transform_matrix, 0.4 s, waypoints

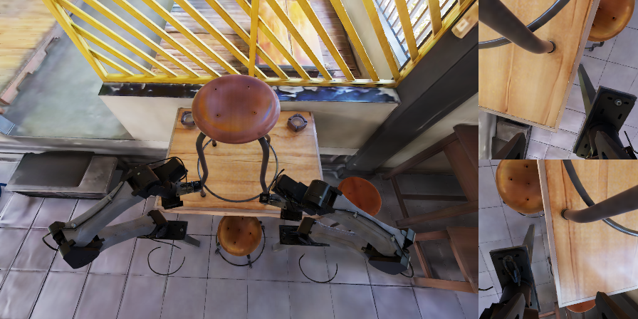R 85 -199 193, 20 12 -97, 98 -11 19, 67. L 111 213 177, 14 -8 -99, -96 -25 -11, 67. Camera -119 -40 942, 46 3 -89, 4 -100 -1
right matrix: 0.081 0.977 0.197 0.085 0.988 -0.105 0.116 -0.199 0.134 0.185 -0.973 0.193; gripper: 0.067
left matrix: 0.233 -0.963 0.137 0.111 -0.966 -0.246 -0.084 0.213 0.114 -0.113 -0.987 0.177; gripper: 0.067

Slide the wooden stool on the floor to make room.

right matrix: -0.426 0.895 0.134 0.018 0.903 0.412 0.119 -0.151 0.051 0.172 -0.984 0.117; gripper: 0.066
left matrix: -0.267 -0.962 0.056 0.070 -0.963 0.265 -0.047 0.155 0.030 -0.067 -0.997 0.096
